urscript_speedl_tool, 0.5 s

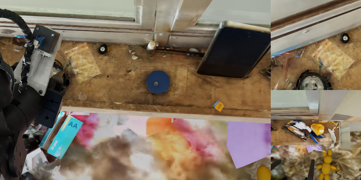R 382 407 8, 3 88 46, 100 1 -7, 93. L -134 662 104, 21 80 56, 92 4 -40, 34. Camera 726, 1 99 11, 100 -1 0

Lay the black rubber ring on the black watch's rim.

speedl(in_tool([0.000, 0.000, 0.000, 0.00, 0.00, 0.00]), a=5) # right
rq_move(0) # right
speedl(in_tool([-0.017, -0.011, 0.016, 0.06, 0.04, -0.06]), a=5) # left
rq_move(170) # left
